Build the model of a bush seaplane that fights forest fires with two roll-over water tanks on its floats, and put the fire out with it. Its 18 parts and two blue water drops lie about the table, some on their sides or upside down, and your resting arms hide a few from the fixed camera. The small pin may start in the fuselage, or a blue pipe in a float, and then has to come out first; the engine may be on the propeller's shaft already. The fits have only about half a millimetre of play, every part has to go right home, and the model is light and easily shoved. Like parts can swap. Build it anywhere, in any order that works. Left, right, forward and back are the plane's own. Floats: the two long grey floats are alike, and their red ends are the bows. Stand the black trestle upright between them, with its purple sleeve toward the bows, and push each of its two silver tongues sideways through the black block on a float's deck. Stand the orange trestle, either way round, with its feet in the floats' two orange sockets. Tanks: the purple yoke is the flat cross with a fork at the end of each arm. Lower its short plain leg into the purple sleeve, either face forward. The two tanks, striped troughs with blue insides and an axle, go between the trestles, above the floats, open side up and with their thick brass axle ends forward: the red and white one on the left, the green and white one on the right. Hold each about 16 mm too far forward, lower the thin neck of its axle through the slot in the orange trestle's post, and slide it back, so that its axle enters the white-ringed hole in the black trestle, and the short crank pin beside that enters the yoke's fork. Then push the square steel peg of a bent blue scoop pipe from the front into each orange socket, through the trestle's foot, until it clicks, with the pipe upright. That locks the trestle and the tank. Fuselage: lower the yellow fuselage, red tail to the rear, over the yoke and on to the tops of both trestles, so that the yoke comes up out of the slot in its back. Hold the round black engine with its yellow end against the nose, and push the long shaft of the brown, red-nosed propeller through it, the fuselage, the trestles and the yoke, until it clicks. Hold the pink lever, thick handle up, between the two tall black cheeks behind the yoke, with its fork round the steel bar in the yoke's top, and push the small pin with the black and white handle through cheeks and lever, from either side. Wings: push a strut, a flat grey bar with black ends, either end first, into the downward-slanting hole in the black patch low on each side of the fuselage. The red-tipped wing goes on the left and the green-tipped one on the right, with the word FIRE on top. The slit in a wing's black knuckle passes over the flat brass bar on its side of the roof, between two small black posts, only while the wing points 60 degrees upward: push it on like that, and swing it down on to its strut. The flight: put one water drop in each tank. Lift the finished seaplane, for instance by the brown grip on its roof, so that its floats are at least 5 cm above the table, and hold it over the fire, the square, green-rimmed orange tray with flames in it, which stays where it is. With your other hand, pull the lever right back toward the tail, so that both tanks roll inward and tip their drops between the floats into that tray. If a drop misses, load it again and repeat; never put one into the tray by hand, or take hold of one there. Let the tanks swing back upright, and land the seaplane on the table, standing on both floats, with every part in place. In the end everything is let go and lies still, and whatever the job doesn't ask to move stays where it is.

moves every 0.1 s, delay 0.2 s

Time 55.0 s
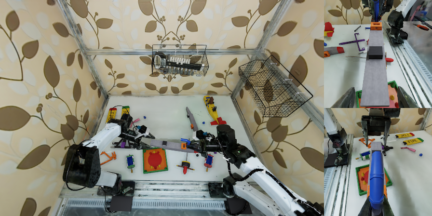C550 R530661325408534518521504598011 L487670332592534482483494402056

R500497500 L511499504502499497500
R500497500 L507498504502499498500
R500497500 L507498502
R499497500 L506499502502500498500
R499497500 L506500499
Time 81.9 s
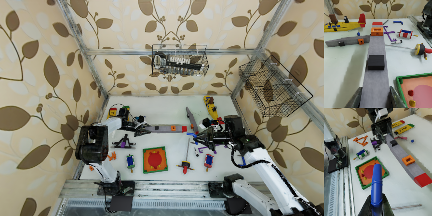C550 R538654332413545523535522591012 L480683362594533503503502400034

R499519509492508487490 L482520525502494499490
R497521511491507485490 L478527529501493499490
R499517510493507488490 L483521521501494499490
R499523511494508485490 L485523519501495499490
R498531511494508482490 L485526518501495499490
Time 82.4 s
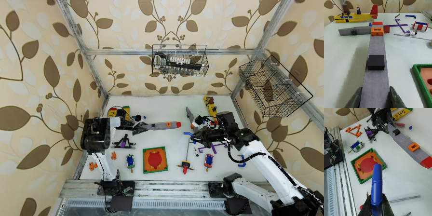C550 R536658335422558522542524587012 L473693372594533511511502401034

R497528510494507484490 L486525515500496499490
R499532512495509481490 L490526510498497499490
R500534512496509479490 L495523506
R498538511498509475490 L497519504
R499541512499510473490 L498517501498499499490
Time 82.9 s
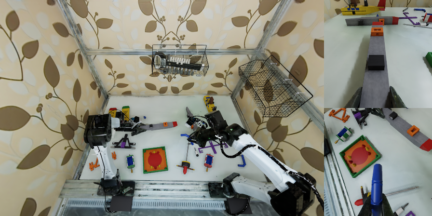C550 R533668337435574520550521584012 L469703377593533515515502401034

R501539511502510472490 L498510500
R502536512504510472490 L498506500
R503532511507509473490 L498505498
R504531510508508473490 L498505497497499499490
R504528509511508473490 L498506497496499499490
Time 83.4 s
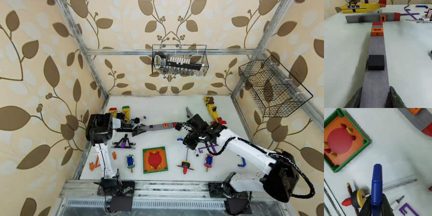C550 R529682338462590521557505582012 L469707378593533516515504401034

R504525510513507473490 L498506497496499499490
R504522509515506474490 L498506497496499499490
R504518509517505475490 L498506497496499499490
R503515508519504476490 L498506497496499499490
R502512507520503476490 L498505497496499499490
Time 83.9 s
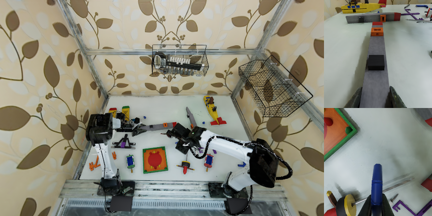C550 R526694338494594532555476580012 L469707378593533516515504401034

R501509507522502478490 L498505497496499499490
R500507506523501479490 L498504497497499499490
R498505505524500481490 L498504497497499499490
R496503504525498482490 L498504497497499499490
R496506504522498485490 L498504497497499499490
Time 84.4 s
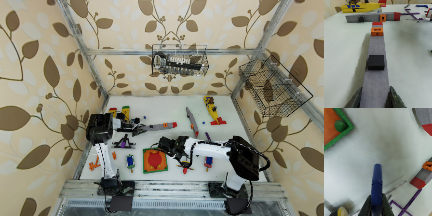C550 R522699338512586549543451576011 L469707378593533516515504401034

R498508505519499489490 L498504497497499499490
R501506507514501493490 L498504497496499499490
R502506507511501496490 L499503497497499499490
R504507506509501497490 L500502497
R505509504507501497490 L501501497
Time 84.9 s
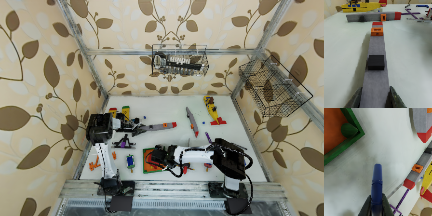C550 R519703337520575563532434568011 L468708378593533516516503401034

R507512503506501495490 L501501497
R509513502505501495490 L501501497
R511513501505501494490 L500501497
R512513501505501494490 L500500498
R512511501505501494490 L501500498
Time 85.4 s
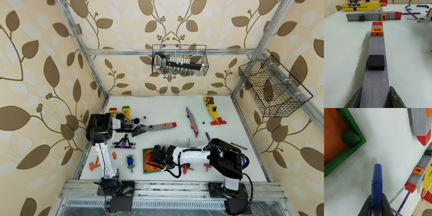C550 R517706337519574565533433567011 L468708378593533516517503401034

R511509501505501494490 L501500498
R511506501505501494490 L500500498
R511504501505501495490 L500500498
R511504501505501495490 L501500498
R511503502505501495490 L501500498
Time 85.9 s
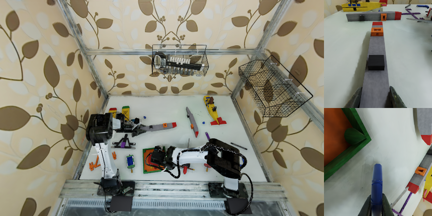C550 R517708337519574565533433567011 L468708378593533516517502401034

R511503501505501495490 L501500498
R511503501505501494490 L500500498
R511503501505501494490 L500500498
R511503501505501494490 L501500498
R511503502505501494490 L501500498
R511503502505501494490 L500500498
R511503502504501494490 L500500498
R511503502504501494490 L500500498
R511503502504501494490 L501500498
R511503502505501494490 L501500498
R511503502505501495490 L500500498
R510503501504500495490 L500500498
R509502501503500496490 L500500498
R509502500503500496490 L501500498
R508502500503500496490 L501500498
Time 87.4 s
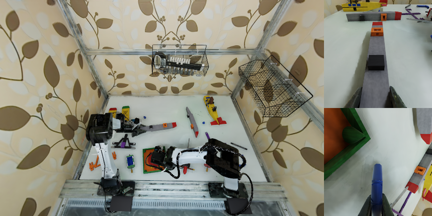C550 R518708337521573565532432566011 L468708378593533516517502401034

R508502501503500496490 L500500498
R508501501503500496490 L501500498
R508502501503500496490 L501500498
R508502501503500496490 L500500498
R508501501503500496490 L501500498
R508502500503500496490 L500500498
R508501501503500496490 L500500498
R508501501503500496490 L500500498
R508502501503500496490 L500501498
R507503501503500496490 L500502498
R507506501503500496490 L500505498
R507508501503500497490 L500507498
R507511501503500496490 L500509499
R508511501503500496490 L500509499
R508510501503500496490 L500507500
R508508501503500496490 L500505500
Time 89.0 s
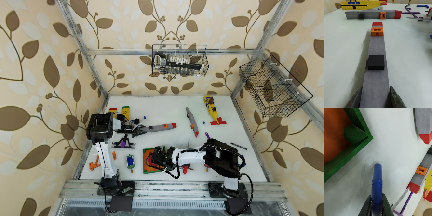C550 R518710337521573565532432566011 L468710377593533516517500401034

R508506501503500496490 L500503500
R508504501503500496490 L500502499
R508503501503500496490 L500502499
R508503501503500496490 L500502499
R508503501503500496490
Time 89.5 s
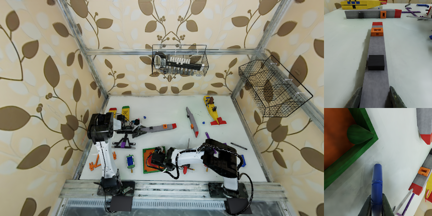C550 R518711337521573565532432566011 L468711377593532516517501401034

R508503501503500496490
R508503501503500496490 L500502500
R509503500503500496490
R507503500503500496490
R505502499502500497490
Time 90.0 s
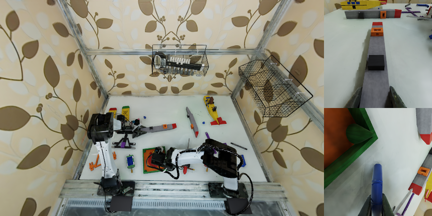C550 R519711338522572566531431565011 L468711377593532516517501401034

R504502499
R504502499
R503502499
R503502499
R503502499
R502502499
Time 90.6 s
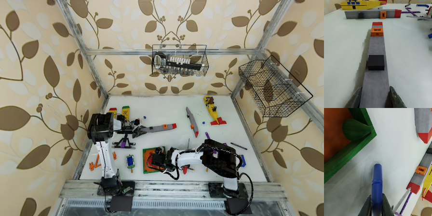C550 R519711338522570568530429563011 L468712377593532516516501401034

R502502499
R502502499
R502502499
R502502499
R502502499
R502502499
R502502499
R501502499
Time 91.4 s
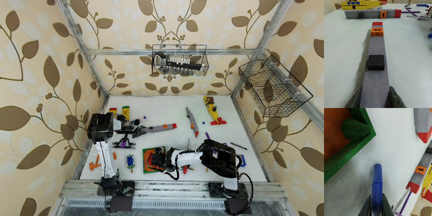C550 R520712338523569568530428563011 L468712377593532516516501401034

R501502499
R501502499498500500533 L500501499499500501523
R502502499498500500533 L500501499499500501523
R501501497498500500525 L498499497499501501521
R500500496 L496496496498501501500
R499495491498501499500 L491488494
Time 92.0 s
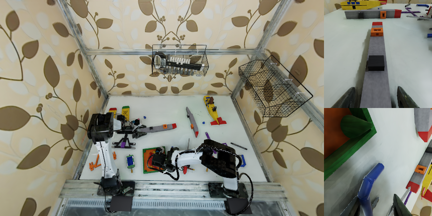C550 R520712338523569568530428563042 L468712377593532516516501401056

R500491487 L486479495499501500500
R498480483 L480468496500500501500
R495470483498501499500 L477459497
R490460486497499502500 L477458497500498504500
R487454489495497504500 L478463497497496507500
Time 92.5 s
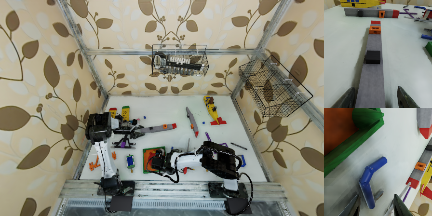C550 R520710334525569568527427563043 L463709375593533515517496402056

R484460501491493508500 L482475493492493511500
R479468512487488511500 L484484493488490514500
R478481524484484512506 L486490491484488515500
R474488533483482514506 L486495489482486516500
R471492534482479515505 L485497489481485517500
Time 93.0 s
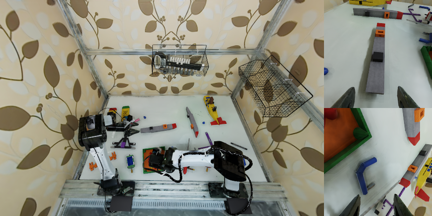C550 R516699335516576563527435571045 L456699374588544520526491404056

R469494532482476516500 L485498489481485517500
R467491531482475517500 L485497489481485517500
R463487531483475519500 L486498488481485517500
R460484532483475520500 L486498486481485517500
R461488532483475520500 L486497485481485518500
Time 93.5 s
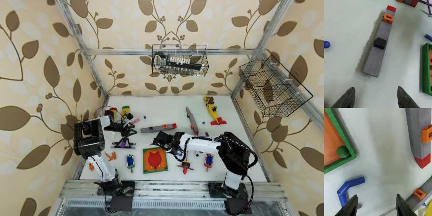C550 R513701349497590544522457588050 L450699371574564522545477414056

R465493530482475518506 L486497484481485518500
R468494528482475518506 L486496485482485518500
R469491526482475518505 L484494487483485518500
R471490524482475518500 L484491490484485518500
R474490521482476517500 L483489491484485519500
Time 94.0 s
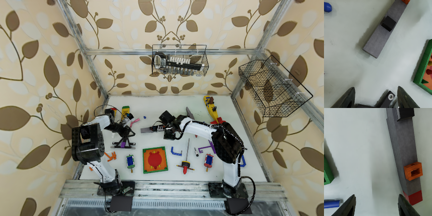C550 R505701364476594525511477597056 L447700366558580516562469428056

R476490519483478516500 L483488491485485519500
R479492515485480514500 L483488489484485519500
R481492512487483514500 L482488488484485519500
R483500505490486511500 L482488488484485519500
R484506502493490510500 L482490487484485519500
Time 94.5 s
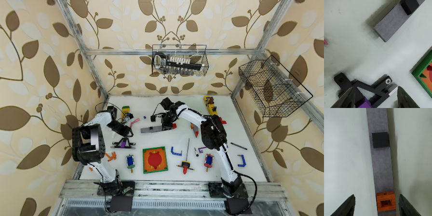C550 R497702379460591503495494600057 L442700363540592506579469447056

R486508496495492508500 L483492485483486519496
R487505494497494507500 L483494484481486519500
R488497496498495507500 L483494484481485519500
R488492497499495507500 L482493484481485519500
R488491496499495507500 L482492483482485519500
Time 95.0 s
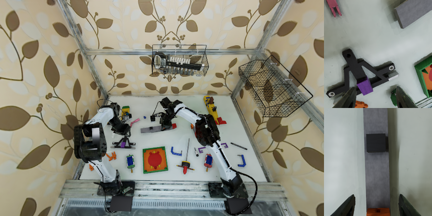C550 R495708381457590494489501599057 L437698359520598491593478469053

R489491497499495507500 L482491484482486519500
R489489497499496507500 L484493485483487518500
R489489497500496507500 L484496487485488517500
R489489497500496507500 L488501488488492514500
R489489497499496507500 L490503489492495511500
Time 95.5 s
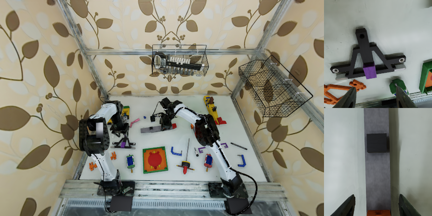C550 R495709381457590493489502599057 L433698356506596474599491489053

R489489497499496507500 L493503492495498508500
R489489498499496507500 L494503493497499507500
R489489498499496507500 L495503493497500506500
R489489498499496507500 L495505493497500505500
R490489497499496507500 L496505494497501504500
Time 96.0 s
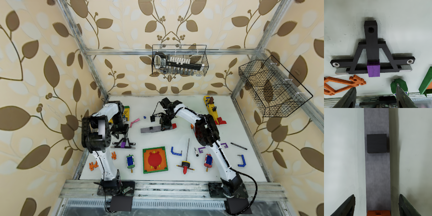C550 R495709381457590493488502599057 L431700354502595468600496495053

R490489497499496507500 L496506493497501504500
R491490497499496506500 L496505494498502503500
R492491498500497506500 L496502495498502504500
R493491498500497505500 L496499496499502504500
R493492498500497505500 L496498497499502504500
